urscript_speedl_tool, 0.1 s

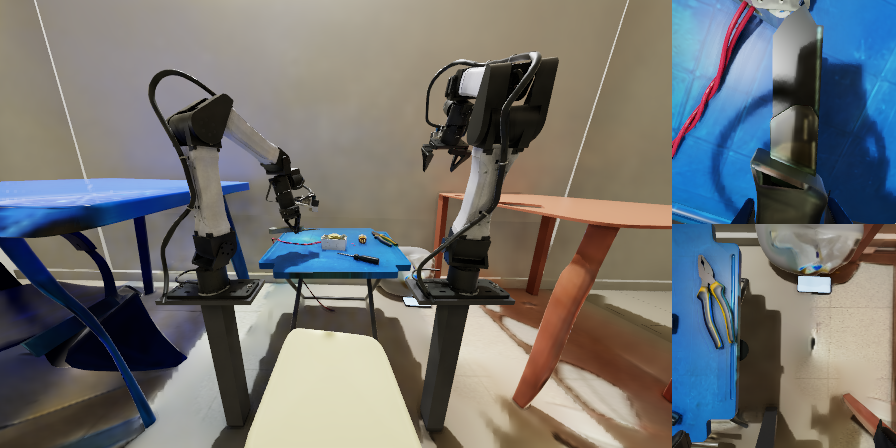R 361 -17 689, 0 88 48, 100 0 0, 92. L -155 203 678, 23 97 5, 36 -4 -93, 34. Camera 301, 0 26 97, 100 0 0

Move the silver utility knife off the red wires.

speedl(in_tool([0.000, 0.000, 0.000, 0.00, 0.00, 0.00]), a=5) # right
rq_move(0) # right
speedl(in_tool([-0.023, 0.049, 0.073, -0.16, -0.03, 0.30]), a=5) # left
rq_move(255) # left
